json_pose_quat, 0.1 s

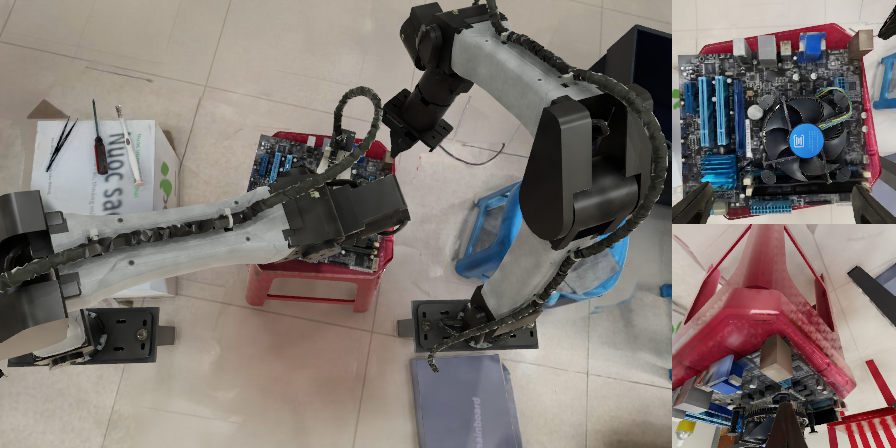R 286 -181 524, -26 20 -94, -69 -72 3, 0. L 181 -56 567, 42 -12 -90, -26 -97 0, 93. Camera -6 -1 1219, 23 -10 -97, -3 -99 10
{"right": {"position": [0.286, -0.181, 0.524], "rotation": [0.046, -0.913, 0.371, 0.161], "gripper": 0.000}, "left": {"position": [0.181, -0.056, 0.567], "rotation": [0.031, 0.966, -0.127, 0.221], "gripper": 0.093}}

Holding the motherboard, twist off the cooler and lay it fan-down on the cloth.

{"right": {"position": [0.292, -0.179, 0.522], "rotation": [0.054, -0.915, 0.371, 0.151]}, "left": {"position": [0.171, -0.073, 0.563], "rotation": [0.025, 0.969, -0.128, 0.210]}}
